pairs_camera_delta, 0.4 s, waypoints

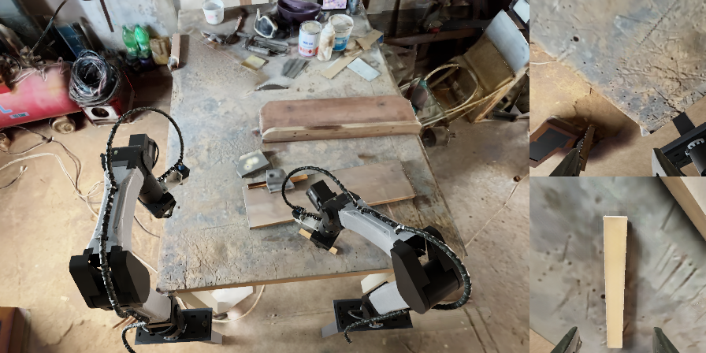R 181 191 959, -3 49 87, 54 -72 42, 54. L -285 88 856, 1 51 86, 75 56 -34, 54. Camera 975, -1 -50 -87

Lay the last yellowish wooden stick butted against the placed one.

R: position x=+2 y=+18 z=+27 rotation rx=-0.2 ry=+1.8 rz=-1.2 grip=-13 | L: position x=+0 y=+0 z=+0 grip=+1
